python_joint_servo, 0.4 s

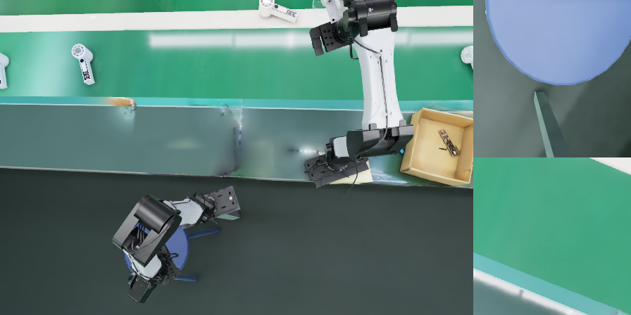R joints -13 77 95 -83 -6 -12, 277 -278 297, 44 0 -90, 0 -100 0, 95. L joints 128 97 34 -23 14 25, -110 438 -47, 15 19 -97, 97 19 18, 95. Camera -136 37 1037, 25 4 -97, -32 -94 -12
right.servo_j([-0.232, 1.346, 1.663, -1.444, -0.099, -0.216])
right.gripper.move(0.095)
left.servo_j([2.226, 1.696, 0.588, -0.395, 0.240, 0.438])
left.gripper.move(0.095)

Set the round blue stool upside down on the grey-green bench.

left.servo_j([2.522, 2.111, 0.758, -0.346, 0.524, 0.566])
